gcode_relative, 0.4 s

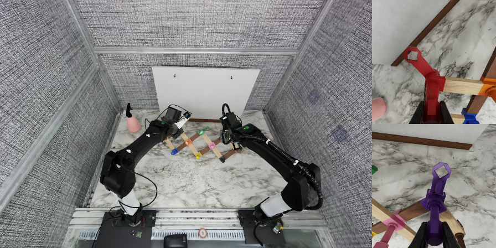R 363 -171 195, 58 -8 -81, 1 -99 10, 19. L 418 112 186, 61 -17 -78, -65 -68 -35, 19. Camera -124 59 886, 64 0 -77, 0 -100 0

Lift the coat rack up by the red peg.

T1 G91 G1 X31.9 Y-3.4 Z34.5 A-2.3 B-14.3 C1.6 S0.0
T2 G91 G1 X22.7 Y-3.4 Z28.2 A-2.3 B-14.0 C1.5 S5.6
